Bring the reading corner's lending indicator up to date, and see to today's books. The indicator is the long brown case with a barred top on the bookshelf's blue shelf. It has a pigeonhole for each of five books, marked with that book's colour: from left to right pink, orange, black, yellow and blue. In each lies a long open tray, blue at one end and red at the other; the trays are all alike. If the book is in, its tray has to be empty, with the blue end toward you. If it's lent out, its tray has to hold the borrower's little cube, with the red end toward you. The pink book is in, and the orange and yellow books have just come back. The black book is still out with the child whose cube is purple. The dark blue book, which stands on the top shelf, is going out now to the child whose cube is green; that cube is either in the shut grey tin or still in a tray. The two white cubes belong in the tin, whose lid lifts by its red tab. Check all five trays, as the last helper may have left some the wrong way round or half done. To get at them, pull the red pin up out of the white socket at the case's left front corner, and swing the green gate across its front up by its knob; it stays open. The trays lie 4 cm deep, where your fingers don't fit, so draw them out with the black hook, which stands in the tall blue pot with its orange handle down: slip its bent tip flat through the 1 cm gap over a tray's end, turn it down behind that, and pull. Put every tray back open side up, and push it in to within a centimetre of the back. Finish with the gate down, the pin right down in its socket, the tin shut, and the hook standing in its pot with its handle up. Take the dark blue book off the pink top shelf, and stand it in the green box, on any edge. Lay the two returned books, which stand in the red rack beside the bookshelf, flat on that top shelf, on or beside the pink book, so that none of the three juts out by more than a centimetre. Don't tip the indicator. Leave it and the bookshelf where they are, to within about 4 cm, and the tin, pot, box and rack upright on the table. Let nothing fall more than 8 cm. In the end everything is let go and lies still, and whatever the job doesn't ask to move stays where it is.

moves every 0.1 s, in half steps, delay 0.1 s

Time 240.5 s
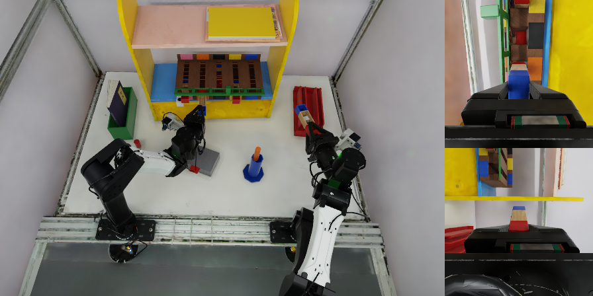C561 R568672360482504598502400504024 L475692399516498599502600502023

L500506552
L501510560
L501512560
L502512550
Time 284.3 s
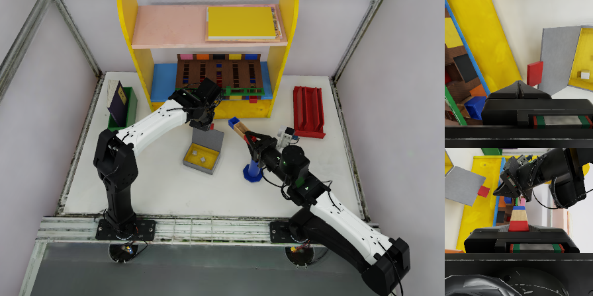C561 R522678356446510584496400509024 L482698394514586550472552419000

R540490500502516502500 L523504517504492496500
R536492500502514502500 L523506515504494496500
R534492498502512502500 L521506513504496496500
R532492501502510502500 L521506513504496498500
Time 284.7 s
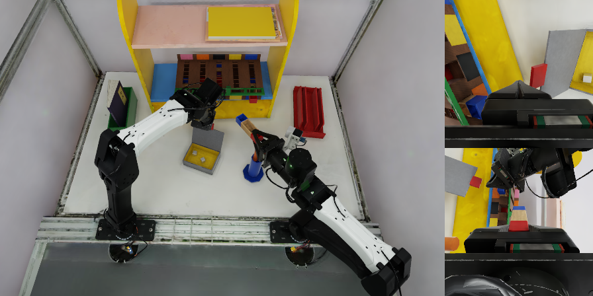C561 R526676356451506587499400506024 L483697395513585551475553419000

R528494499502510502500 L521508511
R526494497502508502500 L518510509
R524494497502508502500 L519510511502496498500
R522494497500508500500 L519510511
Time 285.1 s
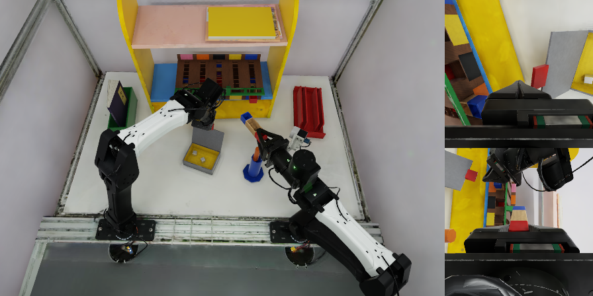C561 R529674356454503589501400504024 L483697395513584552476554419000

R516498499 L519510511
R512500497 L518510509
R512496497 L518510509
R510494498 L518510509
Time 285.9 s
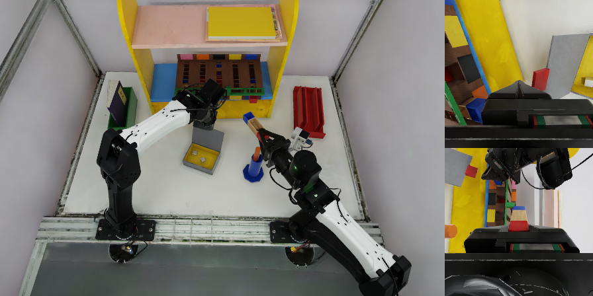C561 R531675356456504590501400505024 L484699395512584552477554419000

R510494498 L506494506
R510492498 L506494506
R508492498 L504494506
R508492498 L504496506
R508492498 L504496506
R508492498 L504496506
R510492498 L504496506
R508492498 L504496506
R508492498 L504498504
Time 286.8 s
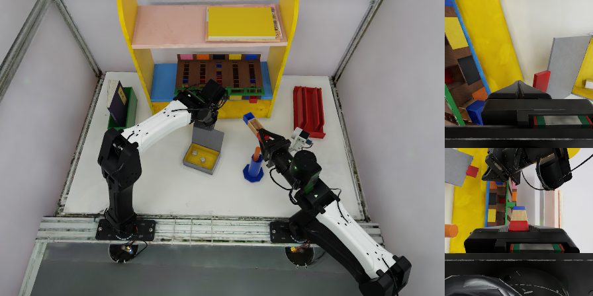C561 R531675356456505590500400505024 L485699395512584552477554419000

R506492498
R506492498
R506492500
R504492500
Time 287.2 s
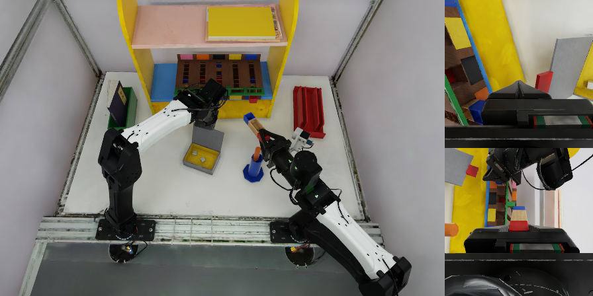C561 R531675356456505590501400505024 L485698396513584553478555419000

R504492500
R504492500
R504492500
R504492500
R504492500 L502524504
R504492500 L502550510
R504492500 L496564502492504502500
R504492500 L490568490484506507500
R504492500 L484536467472514509500
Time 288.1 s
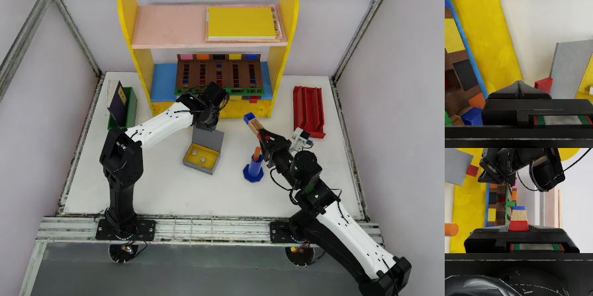C561 R531675356457505590500400505024 L486703397513584553478554419000

R504492500 L477506445463520512500
R502492500 L467492427463522512500
R500492498 L462492414464524512500
R500492498 L458502412478518507500
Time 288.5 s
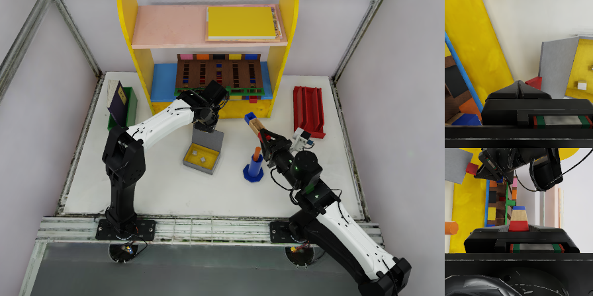C561 R532675356457505590501400505024 L485704394513589545472546416000

R500492498 L454502406488514505500
R486494501502486502500 L456510406498512500500
R474496505502474502500 L468508419508510496500
R456498508504458504500 L479506433516510491500
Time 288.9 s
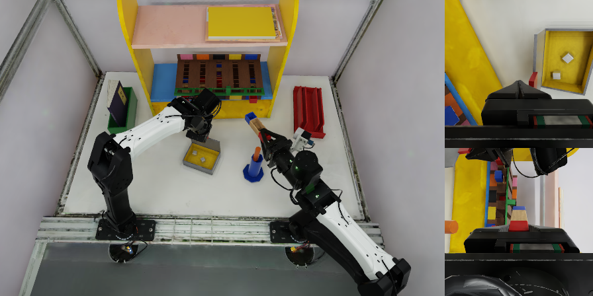C561 R532675356457505590501400506024 L479705382513591539466541415000

R438498507504446504500 L481502445522506489500
R426496501508436506500 L482504453525504487500
R422492496510432506500 L482508457527502485500
R422484492514430507500 L484514461527502483500
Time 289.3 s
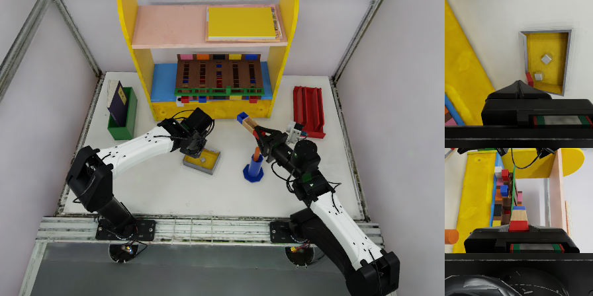C561 R528678361441508580500401510024 L475708372518587546464549421000

R423480490516430507500 L486520465529500483500
R427470489520430509500 L489524468529500483500
R431464489522430509500 L491528470531500481500
R435462487525432511500 L491530478531500481500
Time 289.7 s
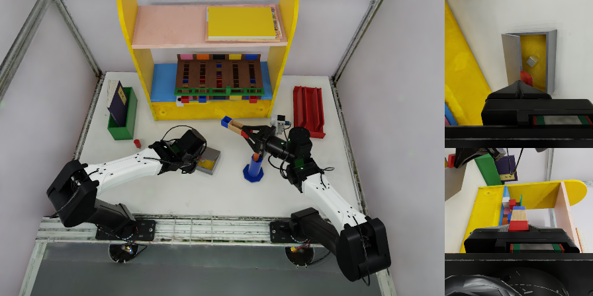C561 R519683364420509559499401514024 L472715364523580555465560428000

R437464487524432509500 L493532482531500481500
R441472487520434509500 L498526492529498481500
R445478487518436509500 L502522496527498481500
R457482484518448507500 L504514504523498481500
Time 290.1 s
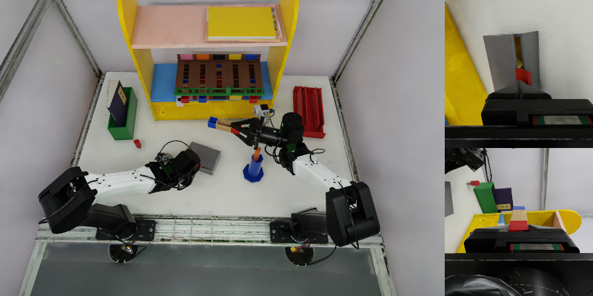C561 R511682367407505537500401511024 L470723359527573562466568435000

R467486481514458505500 L506510506521500483500
R479486481512468505500 L504512506517500485500
R481488483510474504500 L502518502514500489500
R485494487508480502500 L500516500512500491500
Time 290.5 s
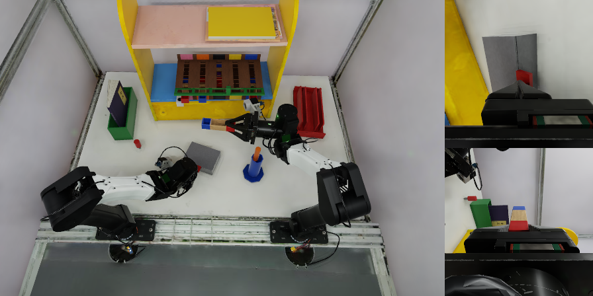C561 R507680368402500518501400506024 L470728359532564570472576442000

R487498489504482502500 L496518496508502496500
R487500489504486502500 L492520492
R487502489504488502500 L490520490
R490500490502490502500 L487498483
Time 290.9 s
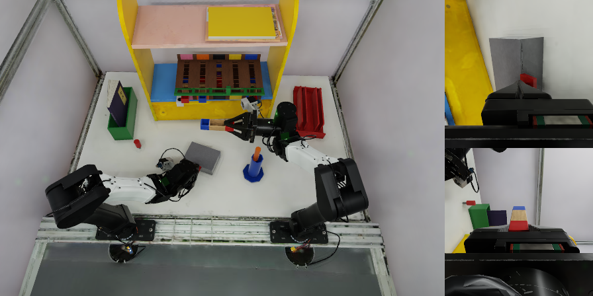C561 R506680368401500513501400505024 L471728360534559573477581446000

R492500490502490500500 L487478477496504506500
R492500492502492500500 L485450473498506504540
R492502492502492500500 L487424479502510498540
R492504492500494500500 L489438486502508498539
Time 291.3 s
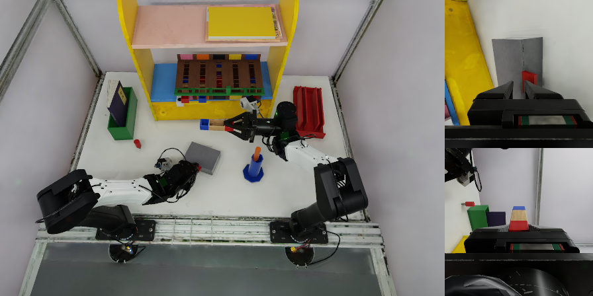C561 R505679368401499511502400504024 L471725357535559572475580446016

R492504492500494500500 L484450495506520496517
R492504492500494500500 L482462501508532494509
R492506492500494500500 L480454509513542487500
R492504492500494500500 L488450503517550485500
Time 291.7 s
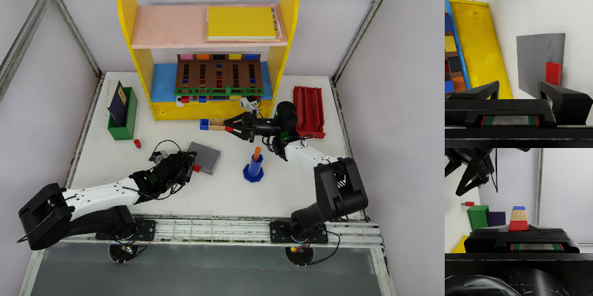C561 R505679368401499511502400504024 L468713360543553574479585451055

R494504494500494500500 L502448498519556483500
R496504494 L510444494521558481500
R496504496 L512440491521560479500
R496502496 L512436489523562477500
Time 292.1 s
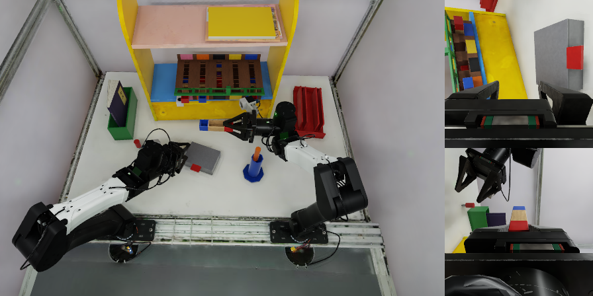C561 R505680368401499510501400504024 L463706365558544569480589460055

R496504496 L513430487525560477500
R496502496 L517428485527558477500
R496502496 L521426485527552479500
R496502496 L521434483525542483500
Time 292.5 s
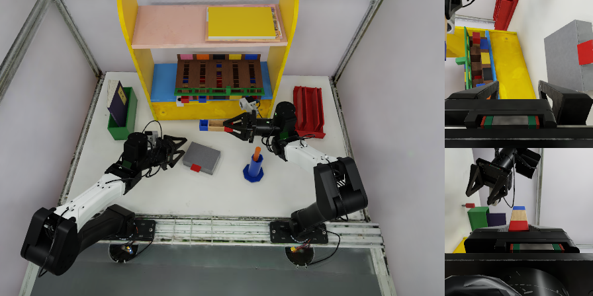C561 R505680368401499510501400504024 L462701368573535558482593467055

R496502496 L517438483525536485500
R496502496 L511444485523532485500
R496502496 L506448492521528487500
R498500496 L506448494521526487500
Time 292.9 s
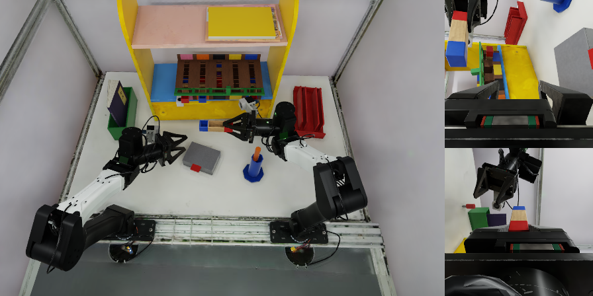C561 R505680368400499509501400504024 L463697369582528550484595473055

L506448492523526487500
L506448492524524489500
L504452492522522489500
L506456490520518491500
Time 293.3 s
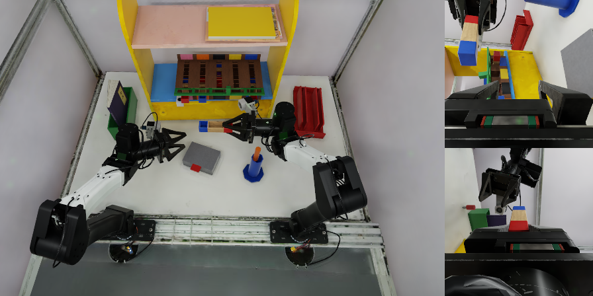C561 R505680367400499509501400504024 L463694370586523545487596476055

L504464490518516493500
L503468488518512495500
L504470490516510495500
L504472492516510497500
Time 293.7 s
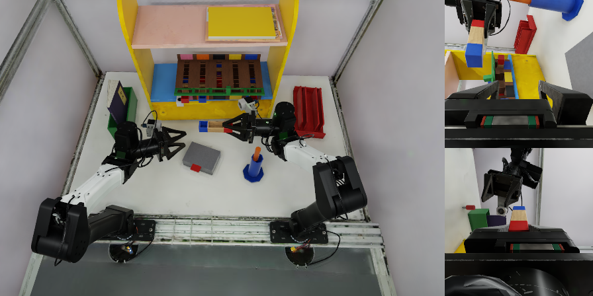C561 R505680367400499508501400504024 L464693370588521543488597478055

L502472492516510497500
L502474492516510497500
L502476490514508497500
L502476490514508497500
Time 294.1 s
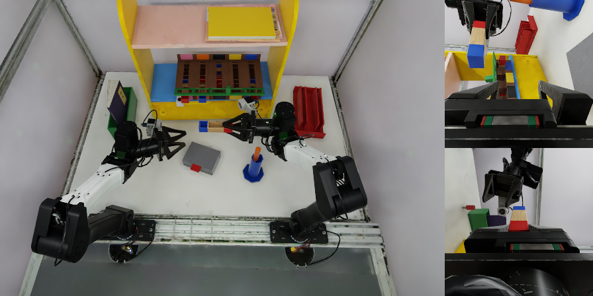C561 R505680367400499508501400504024 L464692370588520542488597479055

L502476492514508497500
L502476492514508497500
L502476492514508497500
L502476492514508497500
L502476492514508497500
L502478492512506497500
L500480494510504498500
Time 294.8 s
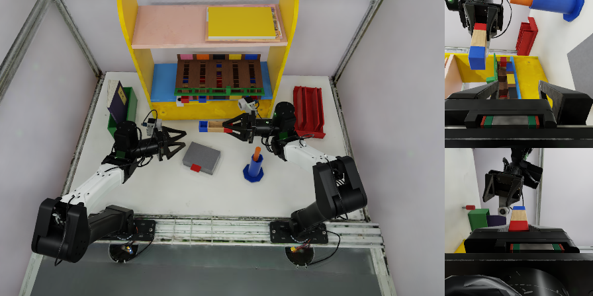C561 R505680367400499508501400504024 L464691369589519541488597481055

L500486496508504498500
L500490498
L500492498
L500494498
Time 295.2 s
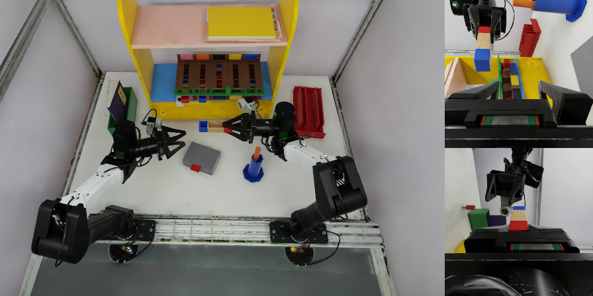C561 R505680367400499508501400504024 L464690369590517540488598484055

L500494498
L500494500
L500496500
L500494500
L500496500
L500496500
L500496498
L500496498
L500496500
hold
L494476504508512492500
L488456511511524485500
L487440515517534479500
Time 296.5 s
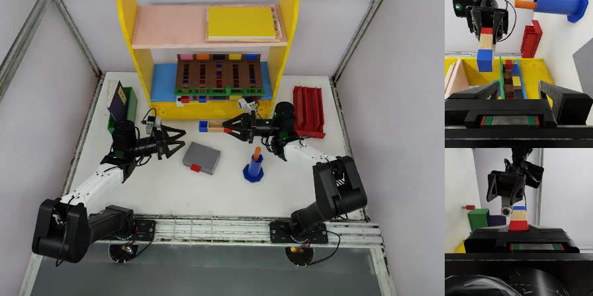C561 R505680367400499508501400504024 L464689369591516539489598485055

L492432508519542477500
L516442495515548479500
L537450488513552483500
L559466481508548490500
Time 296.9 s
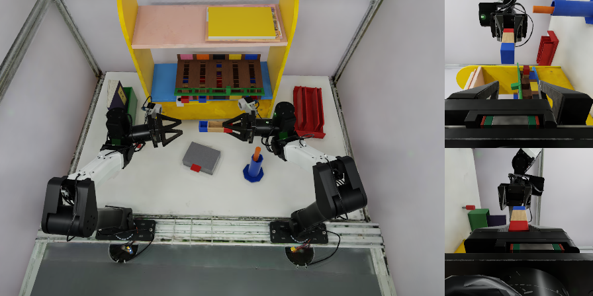C561 R505680367400499508501400504024 L463680376597503524499600495055

L571478479504542494500
L553488480502528496500
L545496488498516498500
L540502494496506498500
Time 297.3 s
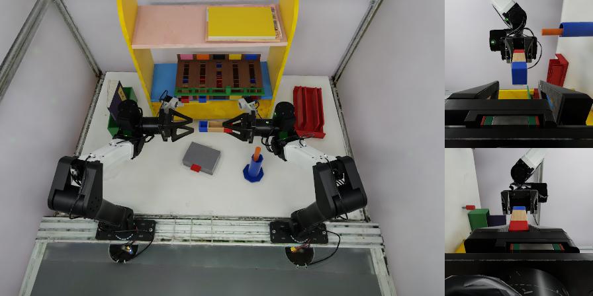C561 R505680367400499508501400504024 L474677374600498503502600499055

L542502498
L532504501494498500500
L526504509494494500500
L525504513494494500500
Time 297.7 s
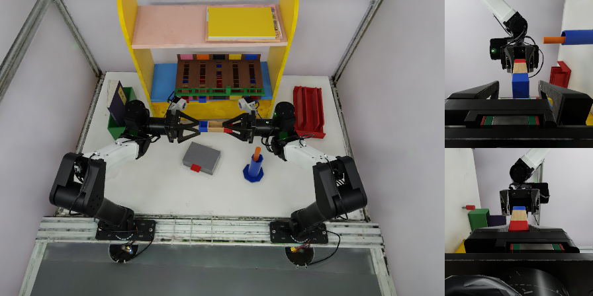C561 R505680367400499508501400504024 L479676372600498498502600500055

L527506511492494500500
L524508509492494500500
L522508509492494500500
L523508511492494500500
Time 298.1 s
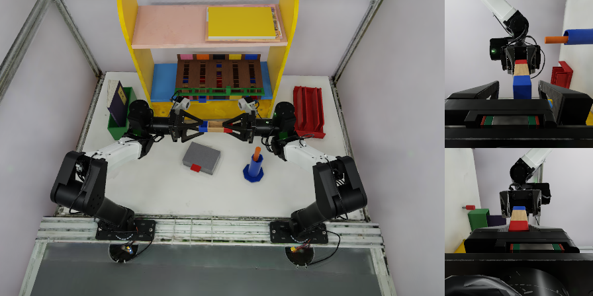C561 R505680367400499508501400504024 L482676372600497499503600501055

L523508511492494500500
L516508509492494500500
L510506510494494500500
L508506510494494500500
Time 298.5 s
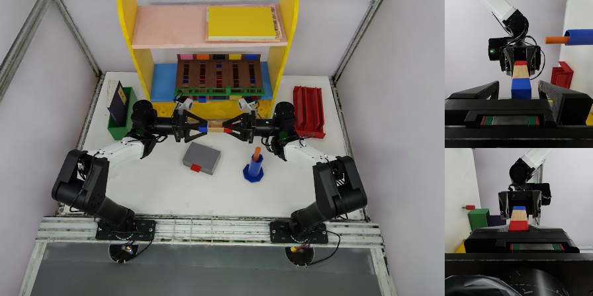C561 R505680367400499508501400504024 L484676373600498499502600500055

L506506508494494500500
L506506508494496500500
L506506508494496502500
L506506508494496502500
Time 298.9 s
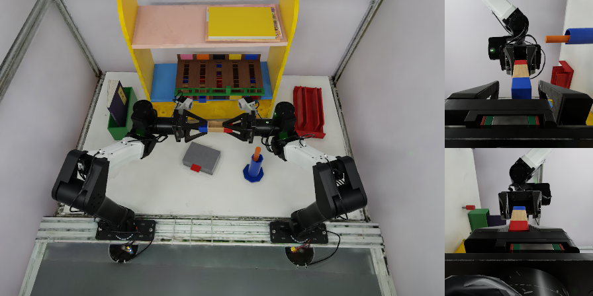C561 R505680367400499508501400504024 L485676373600497500503600500055

L506508506494496502500
L506510506492496502500
L506510504492496502500
L506510504494496500500
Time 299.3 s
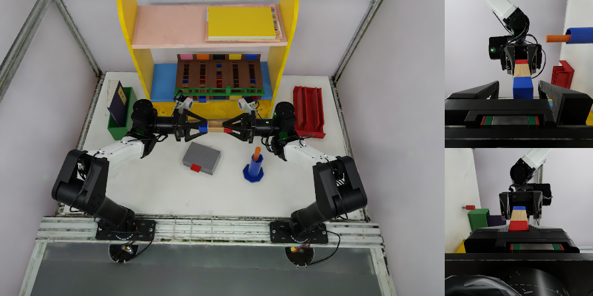C561 R505680367400499508501400504024 L485676373600498500502600500055

L506510504494496500500
L506510504494496500500
L504510506492496502500
L504512506492496502500
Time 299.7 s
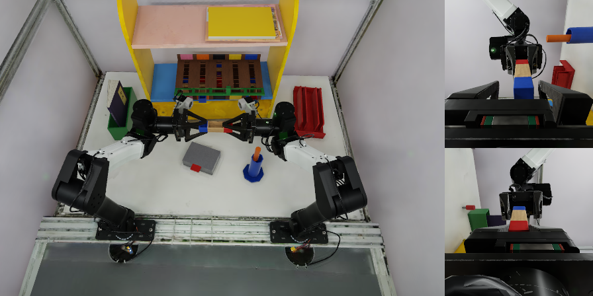C561 R505680367400499508501400504024 L485675373600497500503600501055

L504512506492496502500
L504510506492496502500
L504510506492496502500
L506510506492496502500
L506510506494496500500
L504510506494496500500
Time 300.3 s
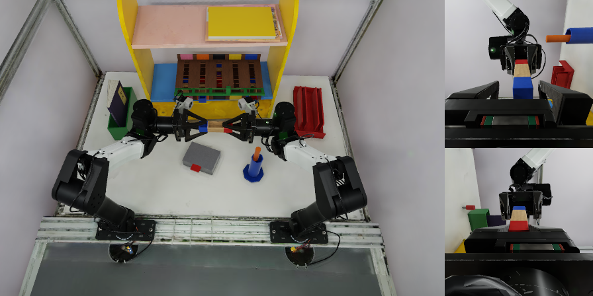C561 R505680367400499508501400504024 L485676373600498500502600500055

L504510504494496500500
L504510504492496502500
L504512504492496502500
L504512504492496502500
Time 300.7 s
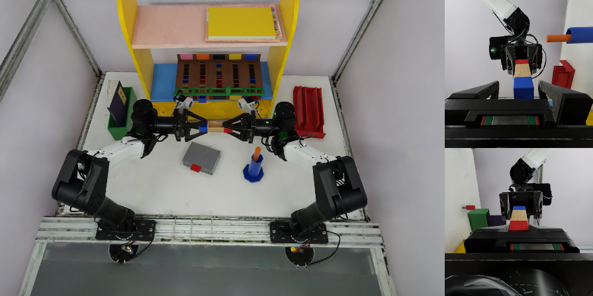C561 R505680367400499508501400504024 L485675373600497500503600501055

L504510504492496502500
L504510506492496502500
L504510504492496502500
L504510504492496500500
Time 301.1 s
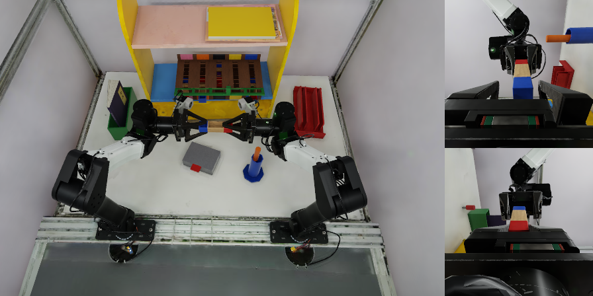C561 R505680367400499508501400504024 L485676373600497500503600500055

L504510504494496500500
L508510506492496500500
L510510508492496502500
L510512508490496502500
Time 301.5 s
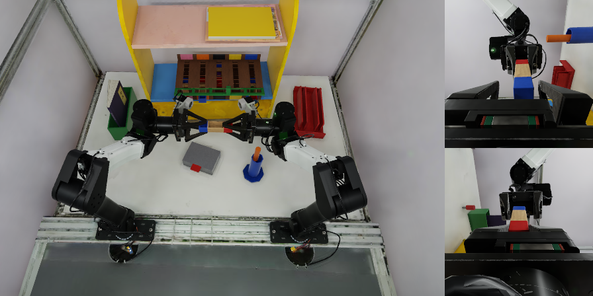C561 R505680367400499508501400504024 L485675373600497500503600501055

L508510508490496502500
L506512508490496502500
L506514508490496502500
L506512508490496502500
L506514508490496502500
L506512508492496502500
L506512508492496502500
L506512508492496502500
L506512508492496502500
L506512508492496502500
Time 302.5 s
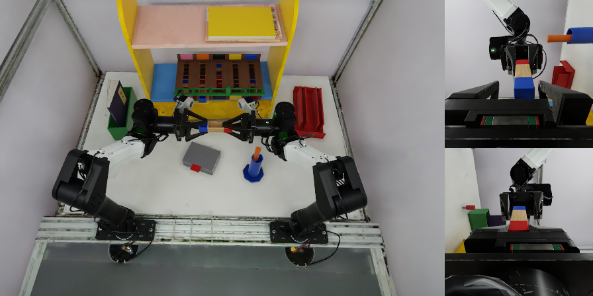C561 R505680367400499508501400504024 L485675373600497499503600500055

L504512506492496500500
L502508504494498500500
L500504502
hold
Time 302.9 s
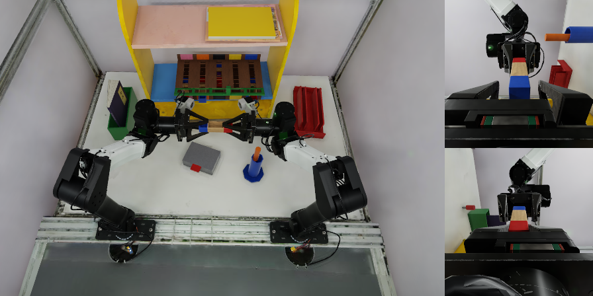C561 R505680367400499508501400504024 L486677374600498501502600498055

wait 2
L500500500498500500495
L500500500498500500495
L500500500500500500490
L500500500500500500490
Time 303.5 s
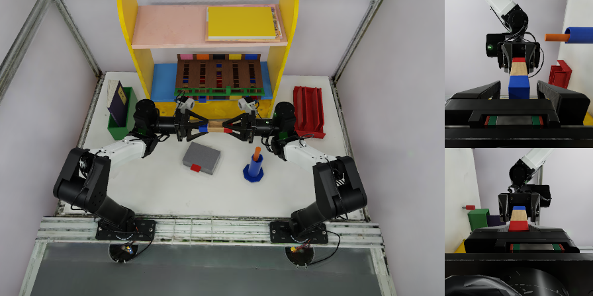C561 R505680367400499508501400504024 L486677374600498501502600497051

L500500500500500500490
L500500500500500500490
L500500500500500500490
L500500500500500500490
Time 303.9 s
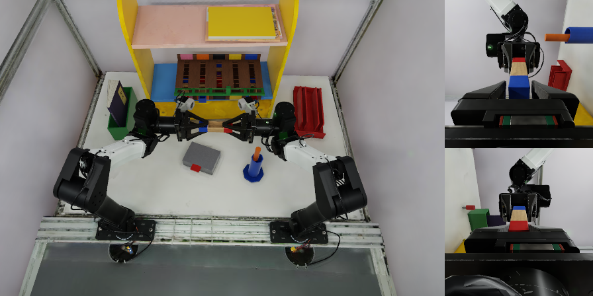C561 R505680367400499508501400504024 L486677374600498501502600497036

L500500500500500500490
L500500500500500500490
L500500500500500500490
L500500500500500500490
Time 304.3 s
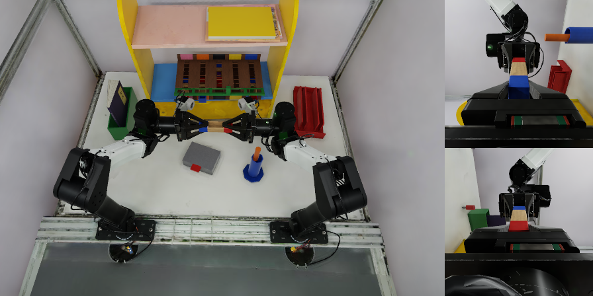C561 R505680367400499508501400504024 L486677374600498501502600497024

L500500498500500500495
L500500500500500500495
R500500500500500500522 L500500500500500500495
R500500500500500500522 L500500500500500500505
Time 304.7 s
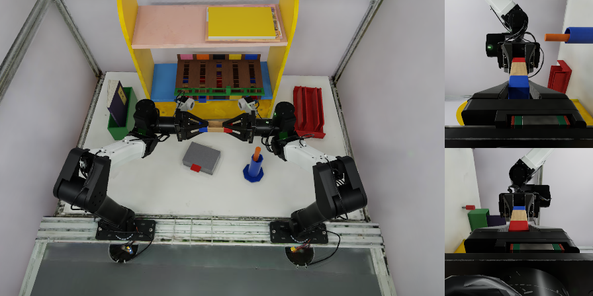C561 R505680367400499508501400504028 L486677374600498501502600497023

R500500500500500500514
hold
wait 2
R528500501
R556500499
